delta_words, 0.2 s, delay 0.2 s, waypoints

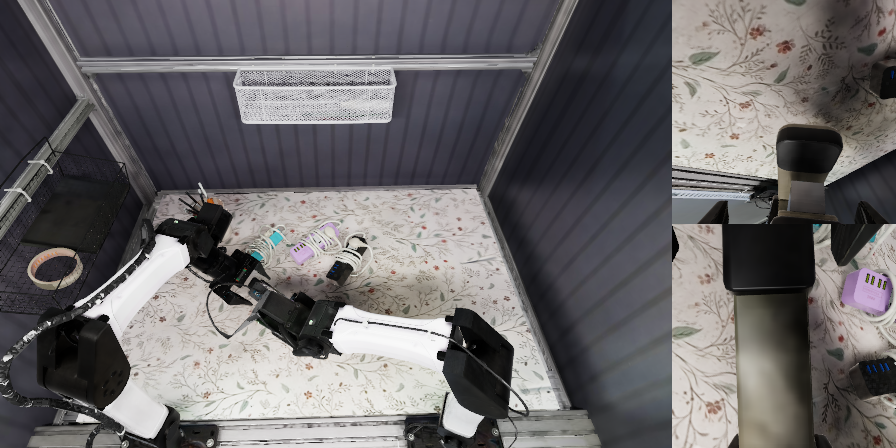R -100 756 349, -25 76 60, 58 -38 72, 32. L -187 734 393, 53 85 -2, 54 -32 78, 65. Camera 904, 0 78 62, 100 0 0

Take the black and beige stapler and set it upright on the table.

R right 0 tipaway 0 close 32 L right 5 away 2 tipaway 2 open 1
